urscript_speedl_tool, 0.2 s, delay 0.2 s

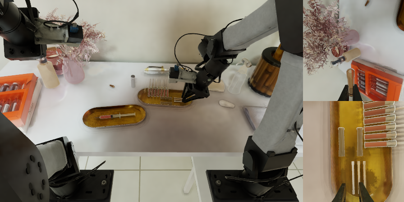R 141 460 493, -44 89 4, 6 -2 100, 20. L -262 230 409, -13 75 65, 14 66 -74, 7. Camera 486, 3 70 72, 100 -4 0

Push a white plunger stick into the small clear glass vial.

speedl(in_tool([0.000, 0.002, -0.003, 0.00, 0.00, 0.00]), a=5) # right
rq_move(233) # right
speedl(in_tool([0.000, 0.000, 0.000, 0.00, 0.00, 0.00]), a=5) # left
rq_move(255) # left
